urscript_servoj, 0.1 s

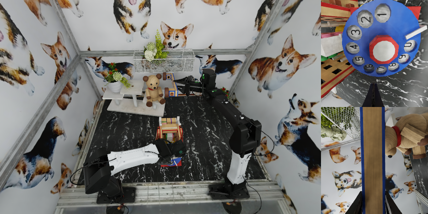R joints 15 111 106 -4 -52 96, 487 -33 373, 37 92 -11, -26 -1 -97, 31. L joints -67 89 65 -54 -24 26, 183 46 122, 45 -1 -89, -89 1 -45, 0. Camera -130 71 884, 65 -2 -76, -3 -100 0
servoj([0.2552, 1.9441, 1.8459, -0.0708, -0.9153, 1.6774]) # right
rq_move(168) # right
servoj([-1.1713, 1.5473, 1.1374, -0.9509, -0.4220, 0.4557]) # left
rq_move(255) # left

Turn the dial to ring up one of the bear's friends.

rq_move(255) # right
servoj([-1.1632, 1.5750, 1.1200, -0.8943, -0.4770, 0.4482]) # left
rq_move(254) # left
